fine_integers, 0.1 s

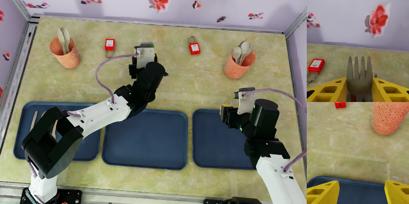R 338 -289 116, 73 11 -68, 16 -99 0, 52. L 491 28 161, 95 11 -30, 11 -99 0, 26. Camera 57 -23 879, 34 1 -94, 7 -100 1
33813,-28929,11635,-28121,-2222,-12366,5220,49078,2821,16126,-24734,-1382,-18240,2616

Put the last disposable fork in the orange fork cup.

33816,-28939,11640,-28121,-2218,-12368,5264,48756,2358,15103,-24369,-1517,-18488,0
